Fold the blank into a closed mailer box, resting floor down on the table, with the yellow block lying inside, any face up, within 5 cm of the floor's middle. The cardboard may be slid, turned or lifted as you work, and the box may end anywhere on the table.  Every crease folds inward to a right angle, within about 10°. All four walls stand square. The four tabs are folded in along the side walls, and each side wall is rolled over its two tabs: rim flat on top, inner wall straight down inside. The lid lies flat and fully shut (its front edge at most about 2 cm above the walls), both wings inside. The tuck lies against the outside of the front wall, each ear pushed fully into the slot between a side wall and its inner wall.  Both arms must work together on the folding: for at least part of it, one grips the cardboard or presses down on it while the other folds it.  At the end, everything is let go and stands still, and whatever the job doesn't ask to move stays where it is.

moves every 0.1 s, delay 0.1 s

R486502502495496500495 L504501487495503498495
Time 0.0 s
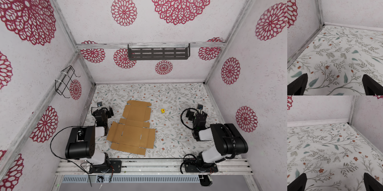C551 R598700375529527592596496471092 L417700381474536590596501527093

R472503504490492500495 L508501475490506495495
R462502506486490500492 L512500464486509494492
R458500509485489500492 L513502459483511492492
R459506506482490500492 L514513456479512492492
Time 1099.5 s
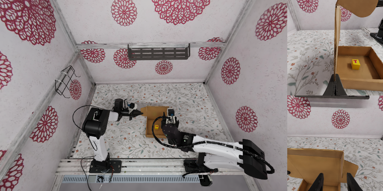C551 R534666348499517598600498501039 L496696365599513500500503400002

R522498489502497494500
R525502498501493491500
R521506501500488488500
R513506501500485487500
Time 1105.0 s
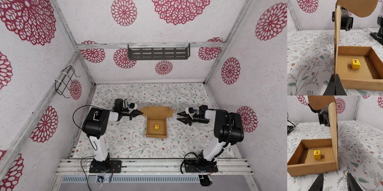C551 R558695357404514524524498597039 L496696365599513500500503400002

R500501498
hold
hold
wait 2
R493502502 L500500500500500500522
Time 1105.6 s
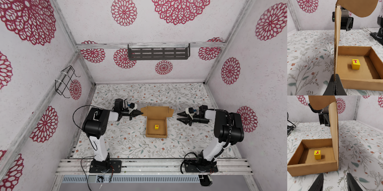C551 R558695357404514524524499597039 L496696365599513500500503400002

R485503505500501501500 L500500500500500500522
R480503508 L500497496500502499513
R478496514505501499500 L501490492501505496500
R485490521508502498500 L501488491501506496500
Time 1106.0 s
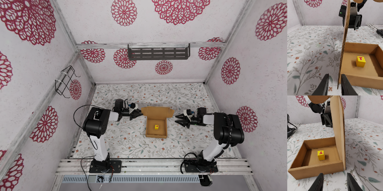C551 R554699354404513523524506597039 L496700368598518506506502400023

R489490520508503498495 L503488491501506495500
R490492517507503497495 L504489491501505495500
R489495514506503497492 L505489491501505495500
R492497512504503497495 L505490490500505495500
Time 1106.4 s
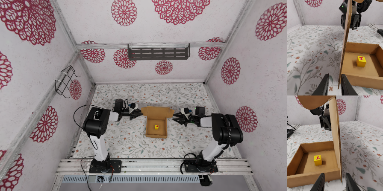C551 R550697357403512523523502597034 L496700368598518507507502400023

R493500510503503497500 L505491490500505496500
R492501510503503497500 L505492490499505496500
R490503509503503497500 L506492490499505496500
R490503508503503498500 L506492490499506495500
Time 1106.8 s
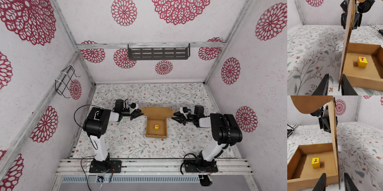C551 R548696359403512523523501597030 L497700369598519508508502400023

R494502508503504498500 L505491489500506495500
R496500508503504498500 L504491489500506495500
R498499508504503498500 L503489489501506495500
R498499508503503497500 L503489489501506495500
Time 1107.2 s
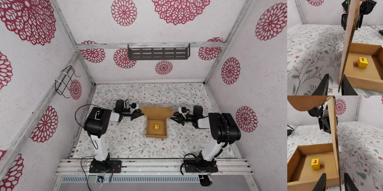C551 R546697359403512523524502597030 L497701369598519508508501400023

R498500507503503497500 L503489489501506496500
R498500507503503497500 L503490489501507496500
R498499507504503498500 L503490489501507496500
R498499507504503498500 L503489489501507496500
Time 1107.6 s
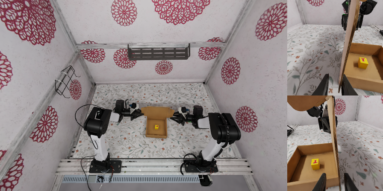C551 R546697359404512523524503597030 L497701369598519509509501400023

R498499507504503498495 L503489489501507495495
R498500506503503497495 L503489489501507495495
R498501506503502497491 L503488489501507495491
R498501506503502497491 L503489489501507495491
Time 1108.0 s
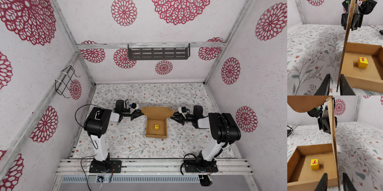C551 R546697359404512524524502597024 L497701369598519509509500400018

R498500506503502498491 L503489489501507495492
R498499507504503498491 L503489489501507495495
R498498507504503498492 L503489489501507495495
R497499507504502498494 L503488489501507495495
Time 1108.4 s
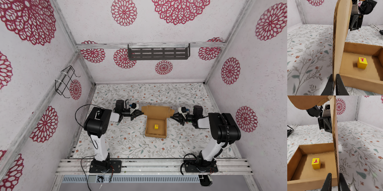C551 R546697359404512523524503597011 L497701369598518509509501400004

R498500506504502498495 L503489490501506496500
R498500506504502498495 L503490490501506496500
R497500506503502498500 L503489490501507496500
R497500505502502498500 L503489490502507496506
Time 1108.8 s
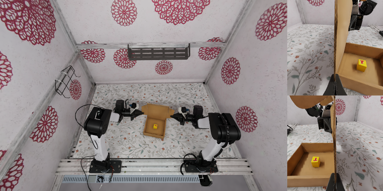C551 R546697359404512524524500597002 L497701369598518509509499400002

R497500505501502498500 L503489490502507496500
R497500505501502498500 L503489490502507496500
R497500505501502498506 L503489490502507496500
R497500505501502498500 L503489490502507496500
R497500505501502498500 L503490490502507496500
R498500505501502498500 L502490490502507496500
R498500505501502498500 L502490490502506496500
R498500504 L503490490502506496500
R498500504 L503490490502506496500
R498500504 L503490490502506496500
R498500504 L503490490502506496500
R498500504 L503490490502506496500
R498500504 L503490491502506496500
R498500504 L503490491502506497500
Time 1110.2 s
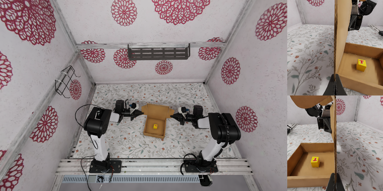C551 R546697360404512524524500597002 L497701368598518508509499400002

R498500503 L503490493502506497500
R498500502 L503490493502505497500
R498500501 L504490494502505497500
L504490494502505497500
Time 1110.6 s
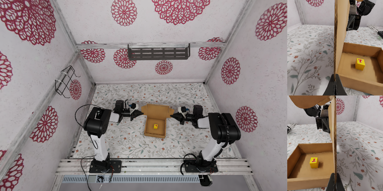C551 R546697360404513525525500597002 L497701368598518508508499400002

L504490494502505497500
L504490494502505497500
L504490494502505497500
L504490494502505497500
L504491495502505498500
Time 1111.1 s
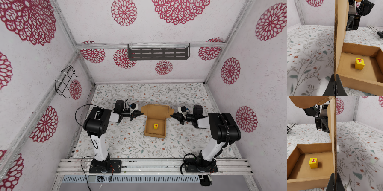C551 R546697361404513526526500597002 L497701368598517507507499400002

L504491495502504498500
L504492496502504498500
R498501499 L504491496502503498500
R498500499 L504491497502503498500
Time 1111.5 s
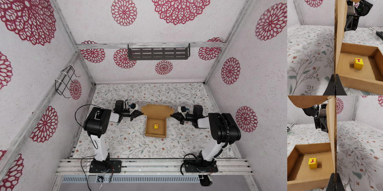C551 R546697361404513526527500596002 L497701367598517506506499400002

R498500498 L504492497502503498500
R498500498 L504492497502503498500
R498500498 L504492497503503498500
R498500497 L504492498502503498500
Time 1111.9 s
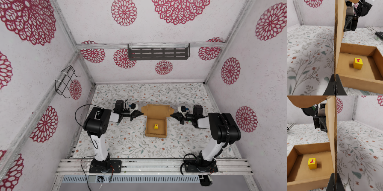C551 R546697361405514527527500596002 L497700367598516506506499400002

R498500497 L504492498502503499500
R498500497 L504492498502503499500
R498500497 L504492498502502499500
R498500497 L504492499502502499500
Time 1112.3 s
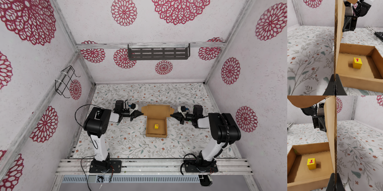C551 R546697362405514527528500596002 L497700366599516505505499400002

R498500497 L504492499502502499500
R498500497 L504493499502502499500
R498499496 L504493500502502499500
R497499496 L504493500
R498499496 L504493500
R498500496 L504493500
R499500498501499500500 L504494501502501499520
R500500500500500500500 L505496502502501499520
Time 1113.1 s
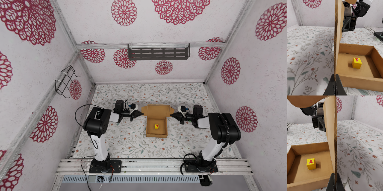C551 R546697362405514528528500596002 L497700366599515503503499400006

L503499505502499500512
R504500500 L496504513500494503500
R504500500 L494506517499491504500
R504500499 L494508517498491504500
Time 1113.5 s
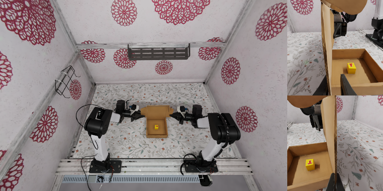C551 R545697362405515527527499596002 L500697362599511495495502400021

R504500500 L494508518498490505500
R504500500 L494508518498490505500
R504500500 L494509518498490505500
R504500500 L494509518498490505500
R504500500 L494509518498490505500
R504500499 L494509518498490505500
R504500499 L494509518498490505500
R503500499 L495509517498490505500
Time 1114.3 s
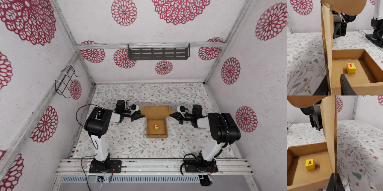C551 R545697362405515527527499596002 L500697362599510495495503400021

R503500499 L496509515498491505495
R503500499 L496508512498493504495
R504500499 L496506511499494503491
R503500499 L496506511499494503492
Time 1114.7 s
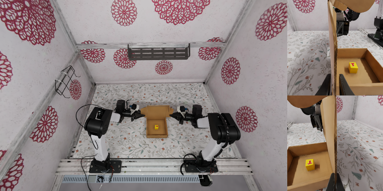C551 R545697362405515527527499596002 L500697363599512497497501400016

R503500499 L496506510499494503493
R503500499 L496506510500494503495
R504500499 L496506510500494503495
R504500499 L496506510500494503500
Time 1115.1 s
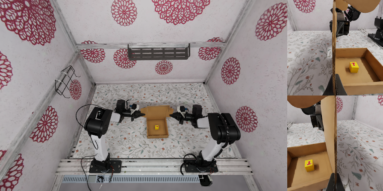C551 R545697362405515527527499596002 L500697363599512497497501400003

R503500499 L496506510500494503500
R503500499 L496506509500494503500
R503500499 L496506510500494503500
R503500499 L496506510500494503506
R503500499 L496506510500494503500
R503500499 L496506509500494503500
R504500499 L496506510500494503500
R504500499 L496506509500494503500
R503500499 L496506509501494503500
R503500499 L496506509501494503500
R503500499 L496506509500494503500
R503500499 L496506509501494502500
R503500499 L496506509501494503500
R503500499 L496506509501494503500
R504500499 L496506509501495502500
R503500499 L496506509501495502500
R502500499 L497504507500496502538
R500500500500500500500 L499503505500497501538
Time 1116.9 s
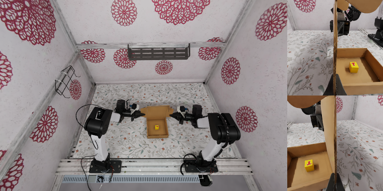C551 R545697362405515527527499596002 L500698364599512498497500400010

L500501502500499501522
L501500500500500500500
L498500500499498501500
L495500499499496501500
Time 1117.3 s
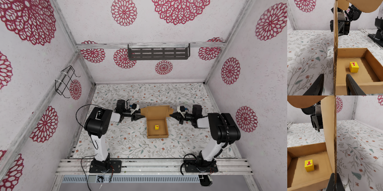C551 R545697362405515527527499596002 L500698364599513498498500400039

L492501498499494502500
L490501497498493503500
L491500500499493502500
L493501502499494502500
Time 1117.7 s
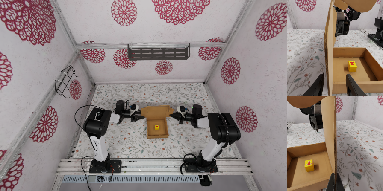C551 R545697362405515527527499596002 L499697362599513499499499400039

L495503502499495502500
L496503502499496502500
L496503502499496502500
L496502502499496501500
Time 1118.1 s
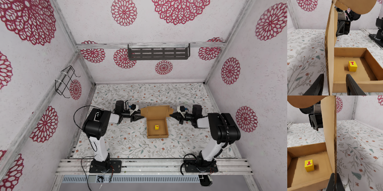C551 R545697362405515527527499596002 L498697362599514500501499400039

L496502502499496501500
L496502502500496501500
L496502502500496501500
L496503502500496502500
L496503502499496502500
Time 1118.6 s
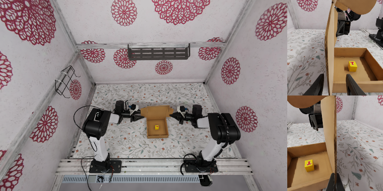C551 R545697362405515527527499596002 L498697362599513501501499400039

L496503502499496502500
L496502502499496501500
L496502502500496501500
L496502502500496501500
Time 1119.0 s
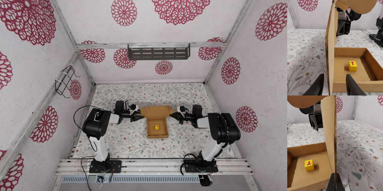C551 R545697362405515527527499596002 L498697362599514501501499400039

L496502502500496501500
L496502502499496502500
L496502502499496502500
L496502502499496502500
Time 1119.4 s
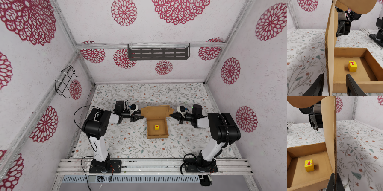C551 R545697362405515527527499596002 L498697362599513501501499400039

L496502502500497501500
L496502502500497501500
L496502502500497501500
L496502502500497501500
L496502502500497501500
L496502502500497501500
L497502502500497501500
L498501501
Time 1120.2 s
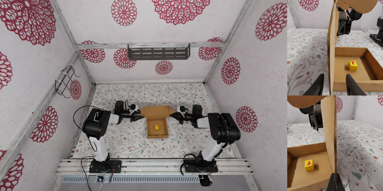C551 R545697362405515527527499596002 L498698363599514502502498400039

hold
hold
hold
L500499502501500500495
L500499503502502500495
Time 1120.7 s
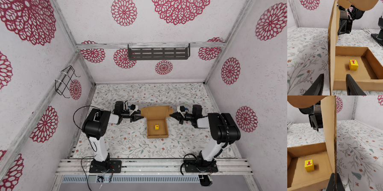C551 R545697362405515527527499596002 L497698363599514503503498400039

L500499503502502500491
L500499503501502500491
L501499501501502500491
L501499501500502500491
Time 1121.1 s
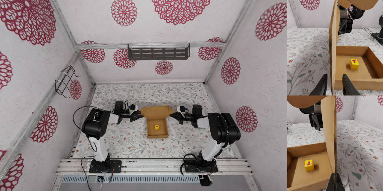C551 R545697362405515527527499596002 L497698363599515503503500400027

L501499501500502500491
L501498501500502500491
L501497502500502499491
L501497502500502499493
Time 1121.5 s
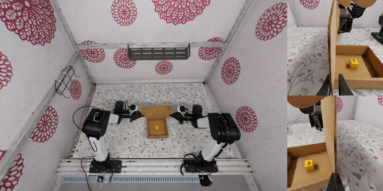C551 R545697362405515527527499596002 L497699363599516503503499400013

L501497502501502499495
L501497502501502499495
L501497501500502499495
L502497501
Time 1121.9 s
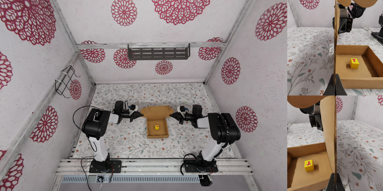C551 R545697362405515527527499596002 L497699363599516503503500400002

L502497501
L502497501
L502497499500494499506
L502497497500485499500
L502497495501480499500
L502496498500476499500
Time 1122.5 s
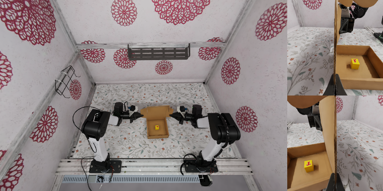C551 R545697362405515527527499596002 L497699361598515509509500400002

L502496504500474499500
L502496506501473499500
L502496506501473499500
L502497506501473499500
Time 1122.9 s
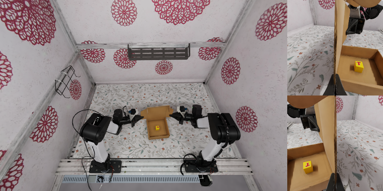C551 R545697362405515527527500596002 L497699359594516530531500405002

L502497505501474499500
L502497504501474499500
L503497503502474499500
L503497502502474499500
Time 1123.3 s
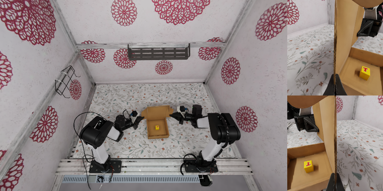C551 R545697362405515527527500596002 L498699359584516552553500415002

L502497501502474499500
L502497500502475499500
L501498500502475499500
L501498500502476500500
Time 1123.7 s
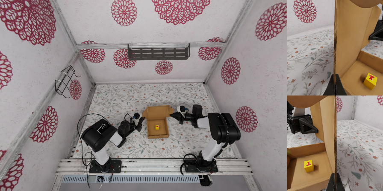C551 R545697362405515528528499596002 L499699358569516571572500430002

L501498500502476500500
L501498500502476500500
L502498501502475500500
L502497503502474500500
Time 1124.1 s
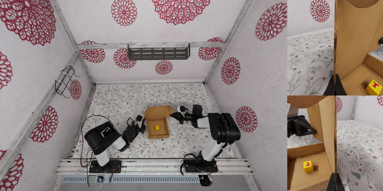C551 R546697362405515528528499596002 L500699357552516584585500447002

L502497504502474500500
L502497504502474501500
L503497503502474501500
L503498503502474501500
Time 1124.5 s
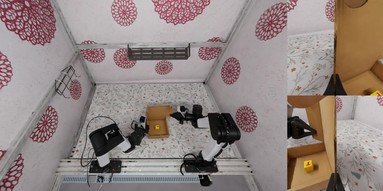C551 R546697362405515528528499596002 L502698357531516594595501468002

L503499501502474500500
L503499500502475500500
L503500499502475500500
L504500499501475500500
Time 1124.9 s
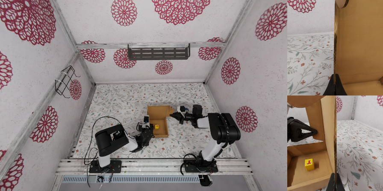C551 R546697362405515528528498596002 L503698358508515599600502492002

L503501498501482499500
L501501497501489500500
L500502495502495499500
L500502496502496499500
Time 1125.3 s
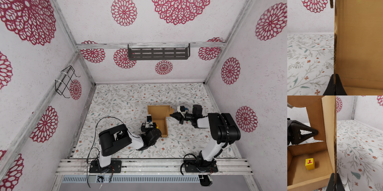C551 R545697362405515528528499596002 L504698359493515599600503507002

L500501497502496499500
L500501497502496499500
L500501497502496500500
L500501497502497500500
